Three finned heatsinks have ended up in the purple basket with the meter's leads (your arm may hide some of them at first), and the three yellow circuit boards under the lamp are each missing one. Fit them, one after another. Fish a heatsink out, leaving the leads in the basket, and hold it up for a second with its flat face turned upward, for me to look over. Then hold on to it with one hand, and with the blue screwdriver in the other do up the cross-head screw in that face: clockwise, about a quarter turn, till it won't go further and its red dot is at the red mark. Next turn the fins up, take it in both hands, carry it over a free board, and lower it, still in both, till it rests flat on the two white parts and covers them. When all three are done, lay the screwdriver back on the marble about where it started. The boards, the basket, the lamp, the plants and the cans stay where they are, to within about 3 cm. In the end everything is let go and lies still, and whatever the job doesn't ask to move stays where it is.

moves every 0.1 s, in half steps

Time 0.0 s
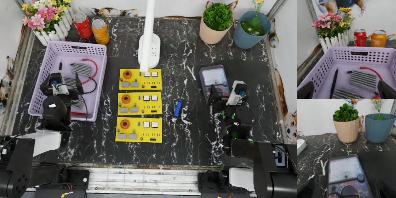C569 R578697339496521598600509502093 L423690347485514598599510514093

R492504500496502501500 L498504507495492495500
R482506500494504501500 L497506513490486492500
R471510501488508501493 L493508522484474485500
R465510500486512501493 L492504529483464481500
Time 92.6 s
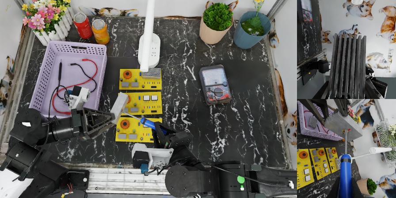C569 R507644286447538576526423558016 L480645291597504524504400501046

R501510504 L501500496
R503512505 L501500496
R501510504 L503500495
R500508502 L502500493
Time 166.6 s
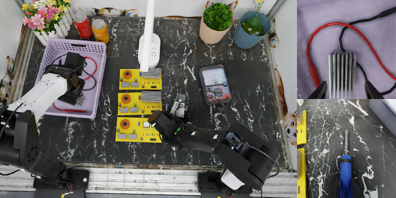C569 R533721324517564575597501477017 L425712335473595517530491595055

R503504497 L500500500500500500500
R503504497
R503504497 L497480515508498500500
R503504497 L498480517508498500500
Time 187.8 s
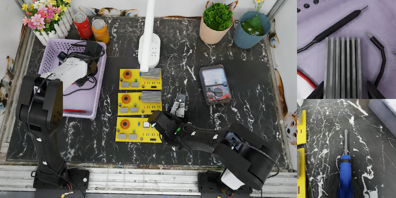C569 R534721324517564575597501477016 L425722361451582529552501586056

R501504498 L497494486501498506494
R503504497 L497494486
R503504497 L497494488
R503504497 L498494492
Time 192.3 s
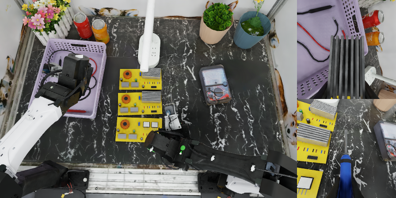C569 R528704308507561579596475511016 L444681345489571570534437570045

R453366491538478503490 L565442478537506448490
R455364490538480503490 L563438479537506448490
R456364488536480506490 L561434479537506448490
R459366485536480506490 L561432479537506450490
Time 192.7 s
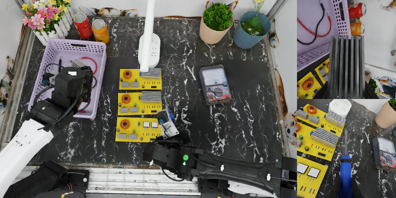C569 R524693302499555584589463526016 L452669337506556583516418554045

R461366483534478506490 L557428480537508450490
R462366480532478507490 L553426479537508450490
R464368480533478509490 L547422481539506449490
R468368477533478509490 L546416479539506449490
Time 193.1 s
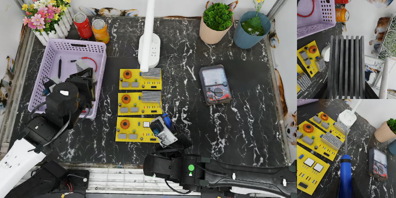C569 R521684296490550586579452538016 L458659331520538590499408539045

R470372476531480511490 L540414478539506449490
R472370476529480511490 L536410477541506447490
R474372475529480511490 L531408474541506447490
R475372473529478511490 L528408471541508447490
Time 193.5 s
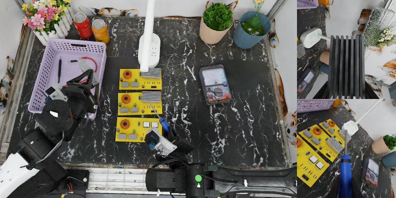C569 R519675290481547586567442546016 L462648325529517594479405524045

R477374473528478514490 L524404470541508447490
R479374472526478514490 L519402467541510447490
R481374472526480514490 L516400465538510446490
R483374471524480515490 L513398462538512446490
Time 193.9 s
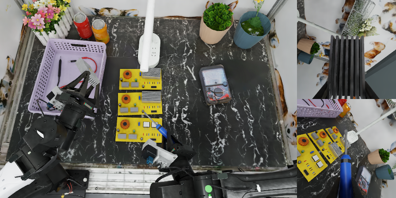C569 R517666284471543585552432552016 L464636318534495594458410510045

R485376471524478515490 L509398459538512444490
R487380472522478515490 L503400454538512444490
R489380472520478516490 L497400451538514444490
R489380472520480516490 L492398450538514444490
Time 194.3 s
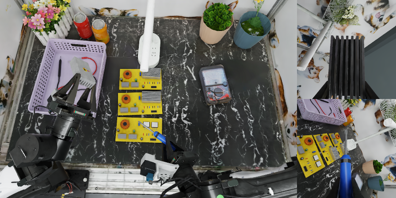C569 R515658278462541583537425555016 L464623311534472590437422499045

R489382472519480518490 L488400449536514444490
R492386473519480518490 L487402447536516444490
R493396481515484519490 L481404445536518444490
R494402485511488522490 L474404444536518444490
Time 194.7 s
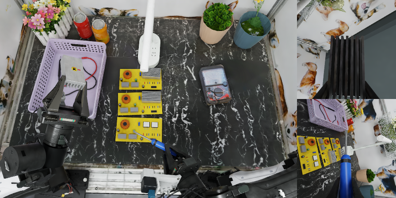C569 R514651272454540579522419554016 L461610304529452583419442494045

R497412495509494529490 L474408444534518445490
R496422499505500532490 L474412442535518447490
R495430503504504534490 L474414444535518447490
R495430505501504537490 L473418447533516451490
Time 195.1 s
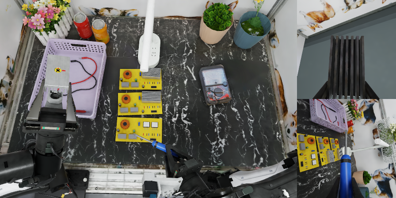C569 R515650272453540579517416552016 L457600297520437575406466496045

R493430504501504539490 L477432456530512462490
R491430504500504541490 L476436459529510466490
R490436502499504539490 L479442462526510471490
R490452500499504531490 L487448462525510476490
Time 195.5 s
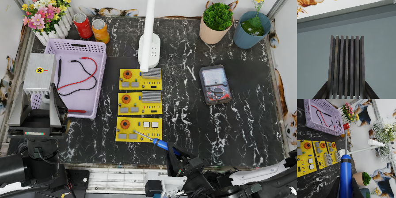C569 R515645272450536579524418552016 L452593293511429570402483498045

R489472498499504521490 L496456466524508482490
R489488496499502513490 L504468472522506489490
R491496498498502509490 L511472477519504493490
R493502498497500505490 L513474476519506495490
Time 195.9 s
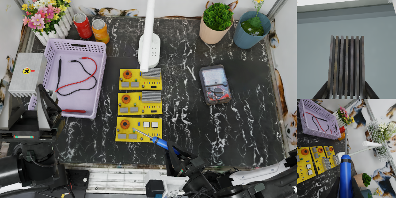C569 R514640272449530580532420551016 L448589290504425566400495501045

R495504497 L513472476519506495490
R498506499 L513474476520504497490
R500506498 L517474475520506497490
R500506500 L522476478520504499490
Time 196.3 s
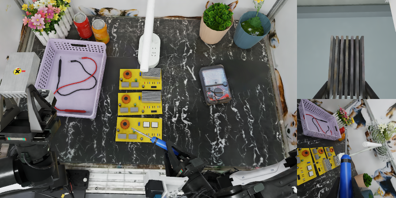C569 R514640272448530580533421551016 L446586289500424565400502502045

R500506500 L526482481519504504490
R500506500 L529486483518502508490
R500506500 L529486483516502508490
R500506500 L531486482517502510490
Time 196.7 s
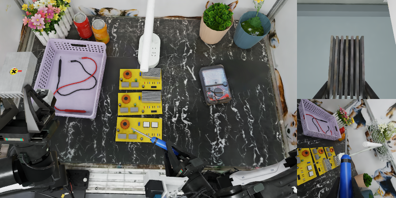C569 R514640272448530580533421551016 L445586288498423564400504502045

R500506500 L531488484517502510490
R500506500 L531488484517502510490
R500506500 L525488484514502509490
R500504500 L515488484512502505490
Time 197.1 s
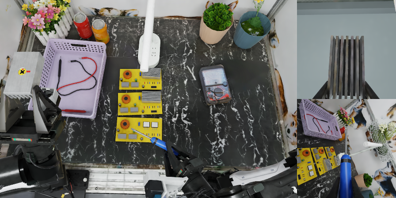C569 R514641272448531580532421552016 L449585288502421561400500503045

L503490487509502502490
L498492490506502501490
L497496495
L496500499
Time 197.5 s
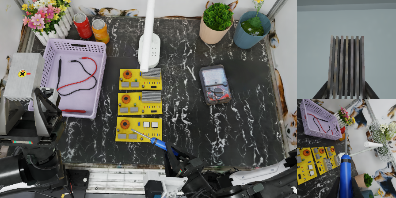C569 R514641272448531580532420552016 L450584286503419558400498504045

L494500501
L497502503
hold
hold
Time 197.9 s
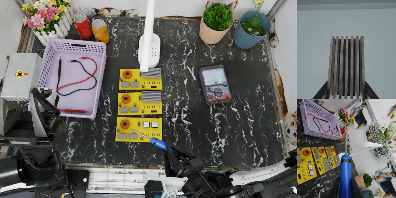C569 R514641272448531580531420552016 L449584286503418558400499504045

hold
hold
hold
hold
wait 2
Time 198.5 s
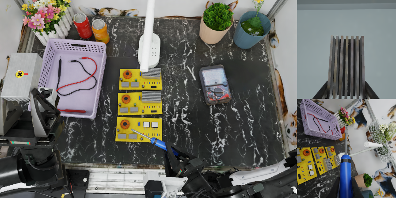C569 R514641272448531580531420552016 L449584286503418558400499504045

hold
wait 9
L510510500502498510490
L522518499505500519490
L540530497510500533490
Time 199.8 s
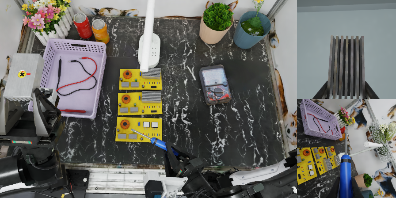C569 R514641272448531580532420552016 L450585287505419558400495503045

L557538490515502546490
L571542487519504553490
L578544483520508557490
L578546483520508557490
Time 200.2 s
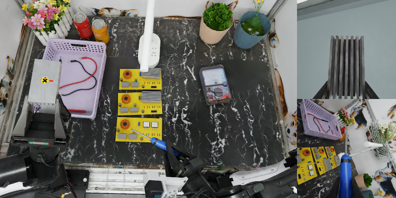C569 R514641272448531580532420552016 L457592287525420554404471501045

L576550484520510559490
L572552485520510559490
L569556486520510557490
L567558486520514557490
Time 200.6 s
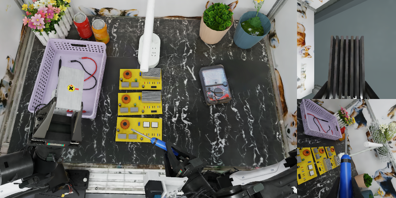C569 R514641272448531580532420552016 L466600286548427548416446500045

L563562489517514555490
L555562489517514555490
L550560486517514554490
L544562487517514554490
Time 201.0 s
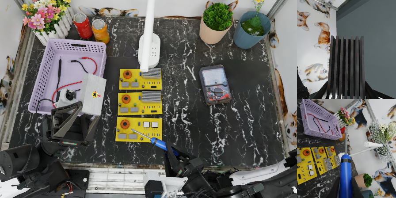C569 R514641272448531580532420552016 L474610287569442543435424501045

L538560489519514553490
L532556488520514551490
L525550486524514550490
R499502504 L518542481526516547490
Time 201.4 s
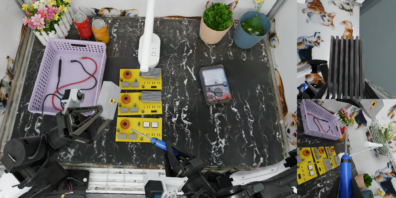C569 R514641272448531580532420552016 L479624289586464537460408503045

R496504507 L514534482530516546490
R493506512 L509532486531516544490
R487508515 L508538492532516546490
R485508516 L504546499529516544490
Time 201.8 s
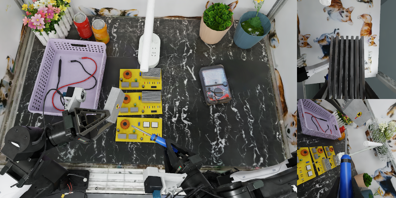C569 R513642274449531581532420551016 L480633290594485530485401500045

R482506512 L502544500528516541490
R481504509 L500532498528516532490
R481504507 L497520497528516524490
R481504507 L498508499529514518490
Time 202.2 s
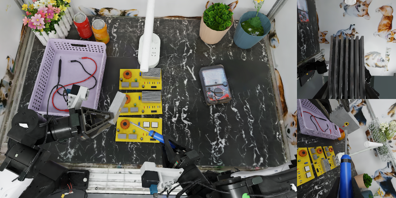C569 R512643277450531581532420550016 L480643291597503523503400499045

R483504506 L496502501528510514490
R485502506 L498494500529508510490
R488502503 L498486500528506506490
R487502505 L498478500525504502490
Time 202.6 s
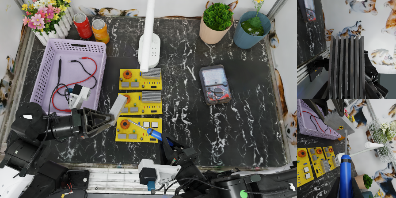C569 R511644278449531581532420551016 L480647291598509519510401496045

R485504508 L500472502525504500490
R484506510 L500468502524502498490
R483506508 L501468504524502496490
R484502504497496503490 L501468504522500497490
